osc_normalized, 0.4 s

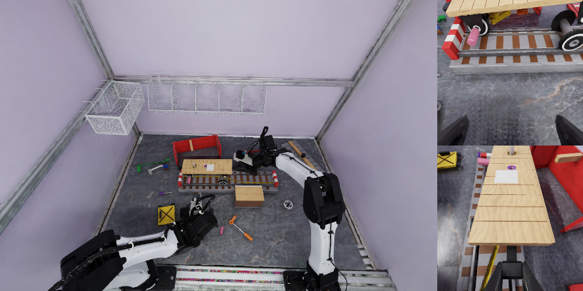R 437 -35 113, 8 80 -59, 100 -3 9, 20. L 254 138 73, 83 1 -56, 0 -100 -1, 89. Camera -51 50 859, 64 1 -77, 3 -100 1

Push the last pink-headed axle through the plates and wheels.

[-0.001, 0.002, -0.003, 0.004, 0.001, 0.004, 1.00, 0.001, -0.001, -0.001, 0.000, 0.002, 0.001, -0.96]
